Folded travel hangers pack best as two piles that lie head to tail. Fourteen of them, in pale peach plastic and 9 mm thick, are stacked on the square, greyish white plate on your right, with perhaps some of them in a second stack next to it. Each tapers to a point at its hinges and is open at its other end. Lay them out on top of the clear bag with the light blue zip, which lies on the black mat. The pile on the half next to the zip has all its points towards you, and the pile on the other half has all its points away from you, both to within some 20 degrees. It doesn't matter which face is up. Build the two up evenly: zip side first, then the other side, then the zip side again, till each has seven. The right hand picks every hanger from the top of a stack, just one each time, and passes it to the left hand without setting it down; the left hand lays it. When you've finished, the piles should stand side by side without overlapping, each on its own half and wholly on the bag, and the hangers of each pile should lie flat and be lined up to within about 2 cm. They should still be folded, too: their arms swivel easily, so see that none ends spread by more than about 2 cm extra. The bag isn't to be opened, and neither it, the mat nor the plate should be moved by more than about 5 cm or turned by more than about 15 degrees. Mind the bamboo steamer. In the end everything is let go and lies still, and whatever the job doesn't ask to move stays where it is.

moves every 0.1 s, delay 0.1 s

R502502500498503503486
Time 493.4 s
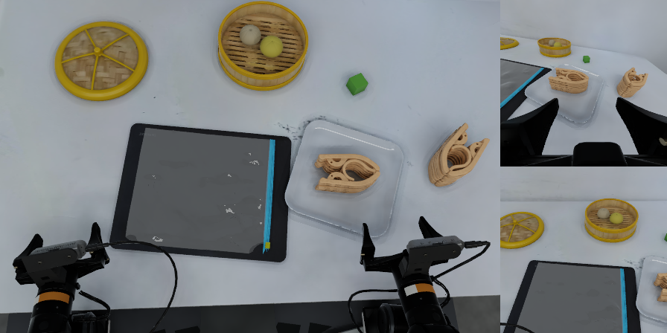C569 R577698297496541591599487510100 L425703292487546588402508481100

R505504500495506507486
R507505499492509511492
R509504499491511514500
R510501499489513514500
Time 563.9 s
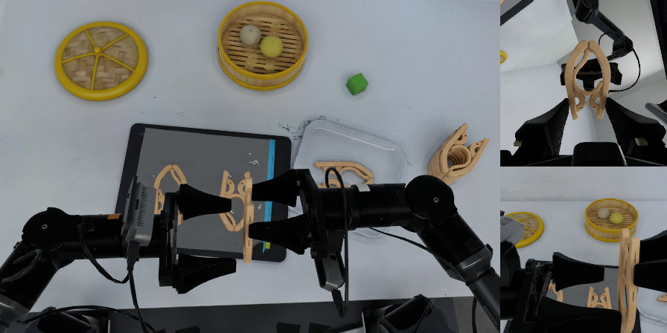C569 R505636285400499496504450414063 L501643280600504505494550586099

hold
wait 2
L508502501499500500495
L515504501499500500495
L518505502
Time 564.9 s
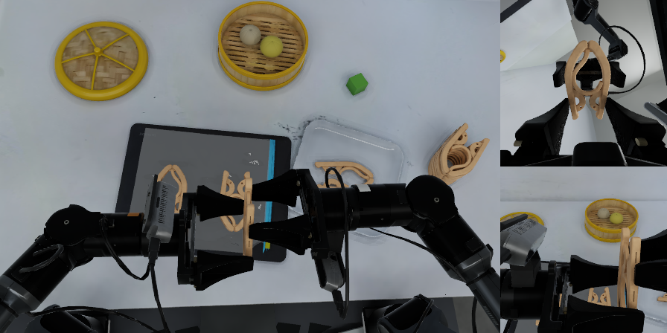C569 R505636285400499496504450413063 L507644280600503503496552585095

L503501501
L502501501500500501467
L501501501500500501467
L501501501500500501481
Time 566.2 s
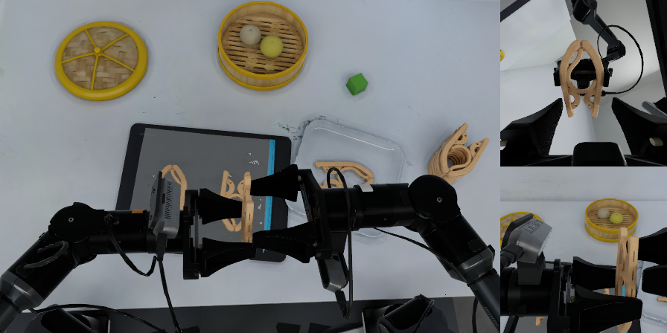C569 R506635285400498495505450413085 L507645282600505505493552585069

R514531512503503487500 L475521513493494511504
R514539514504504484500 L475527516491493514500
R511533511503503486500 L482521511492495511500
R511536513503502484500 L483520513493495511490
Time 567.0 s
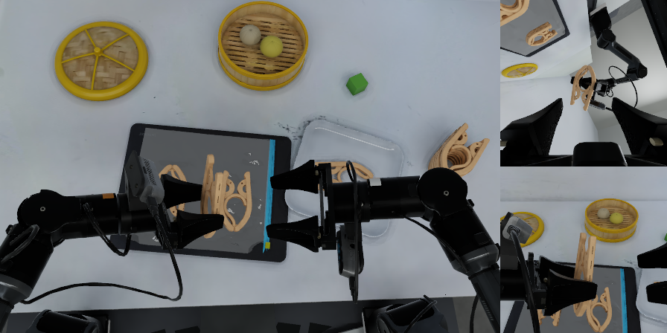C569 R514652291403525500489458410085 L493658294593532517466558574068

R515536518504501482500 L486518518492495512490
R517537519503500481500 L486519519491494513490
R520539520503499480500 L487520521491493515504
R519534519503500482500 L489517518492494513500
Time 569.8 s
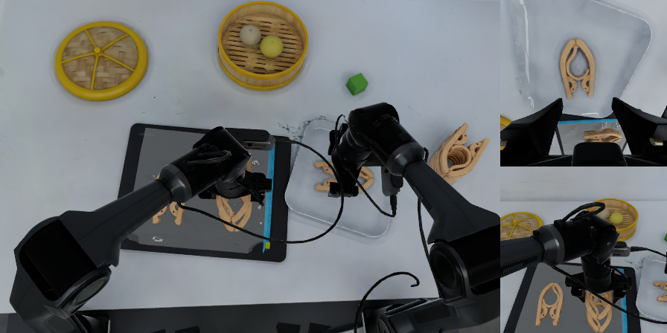C569 R553710324492600496494496400085 L502706311507600501400507506068

R509513510503497493500 L500513495498496507500
R508511509503498494500 L499510496498497506500
R506511507502498496500 L498508498499498504490
R505513505502498497500 L497507499
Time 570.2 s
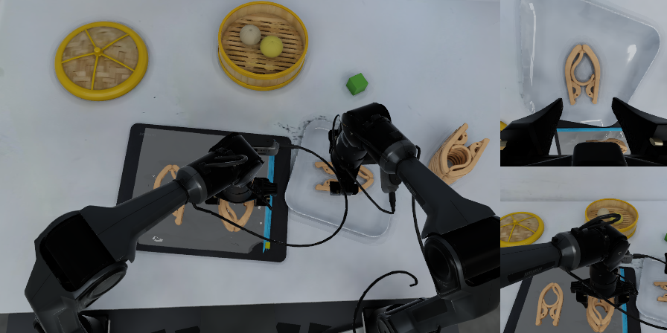C569 R555712326497600498496498400085 L503711310501600499400501502068

R504514504501499497500 L497508500500499502504
R505515503501499497500 L497509499
R505513503 L496509499
R505510502 L496507499499500501490
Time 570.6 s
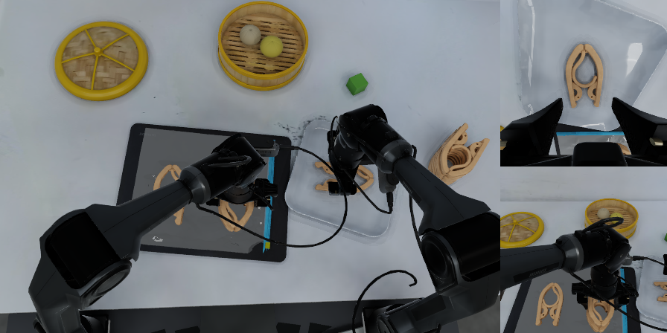C569 R555715327498600498496498400085 L503713310500600499400500501068

R504507502 L496504499
R504506502 L496503499500500501504
R504506502 L496503499
R505506502 L496502499
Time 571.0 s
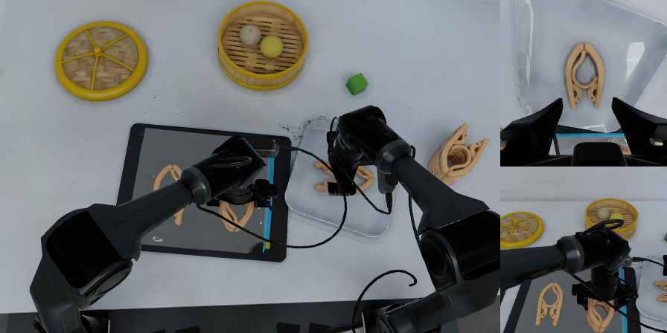C569 R555716327498600498496498400085 L503714310500600499400500501068

R504505502 L497501499500500501490
R502503501 L498500500
R501502500 L498500500500500500504
hold
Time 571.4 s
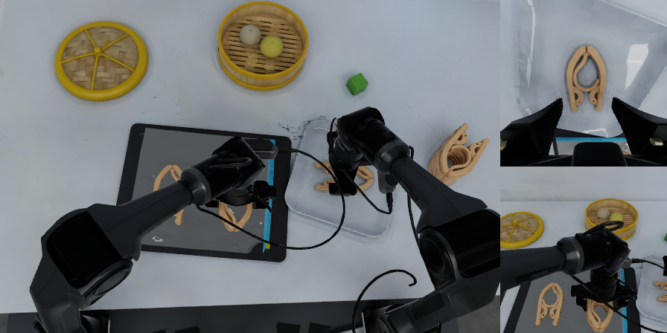C569 R556717327500600499497499400085 L503714310499600499400499502068

hold
L500498501500500500490
L500498501
L500498501500500500504
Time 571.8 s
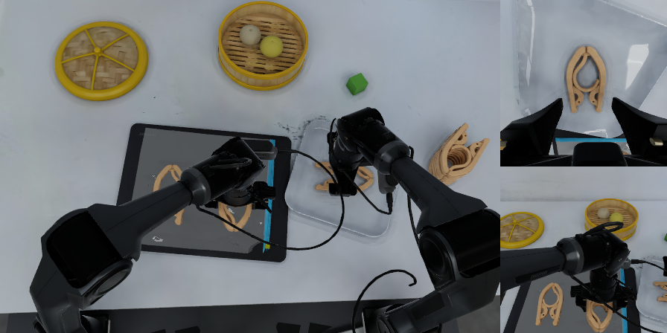C569 R556717327500600499497499400085 L502715309499600498400499502068

L500498501
hold
L501498501500500500490
L501498501
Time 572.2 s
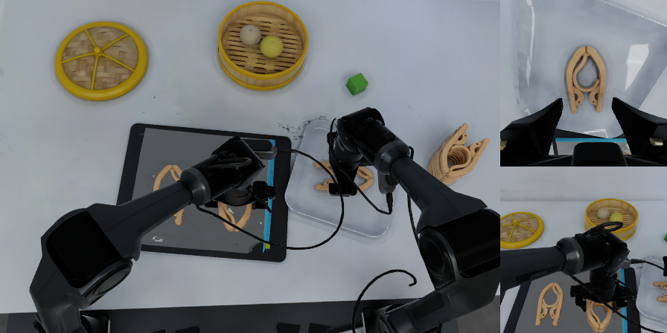C569 R556717327500600499497499400085 L502714310499600498400499501068

L501499500500500499504
hold
hold
L500500499500500500490
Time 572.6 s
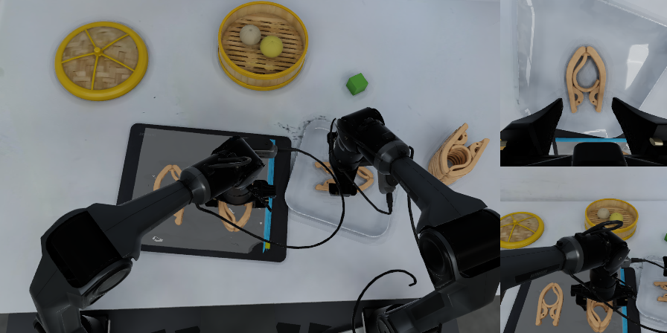C569 R556717327500600499497499400085 L503714310499600499400499501068

hold
R500505501 L500504500500500500504
R499511502 L500508499
R499513501 L500511499
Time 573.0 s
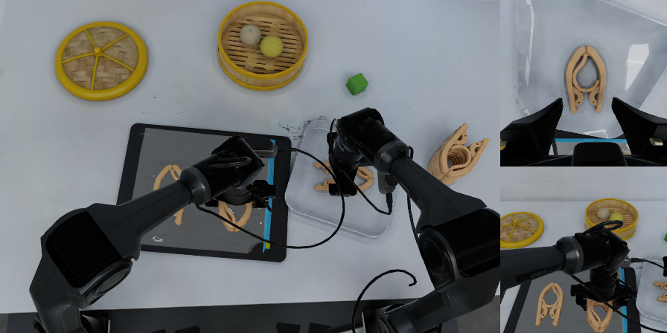C569 R556718327500600499497499400085 L503714310499600499400499501068

R499513501 L499512499500500500490
R500508501 L500511499
R500506501 L500509499499499501504
R500503501 L500508499
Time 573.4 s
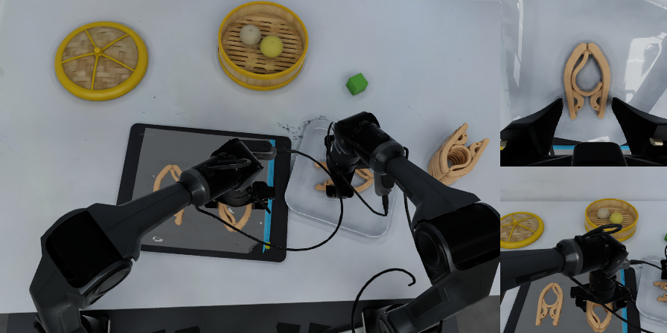C569 R555722328500600499497499400085 L503716310500600499400500501068

L499507499
R501500500500500500472 L499507499499500501532
R501500500500500500472 L499506499500500501532
R501500500500500500484 L499506500500500501520
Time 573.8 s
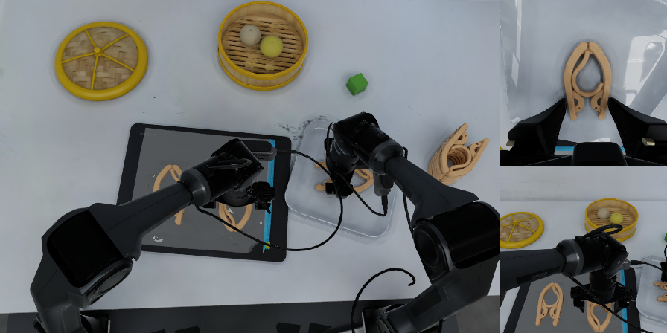C569 R555723328500600499497499400068 L502716310500600499400500501088

R501500500500500500495 L499506499
R501500500500500500495 L500505499
R500500500500500500495 L500503499
R500500500500500500505
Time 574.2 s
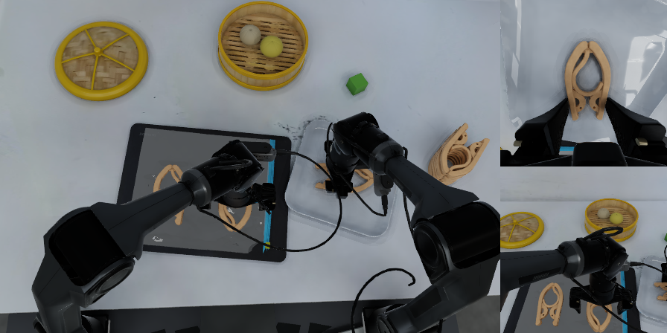C569 R555723328500600499497499400063 L502718310499600499400499501099

R497493498501498503500 L499493500499499498500
R494486497501496505500 L499485499498497495500
R487475494502494509500 L499473497496495490500
R481465492503493513500 L500463494495493487500
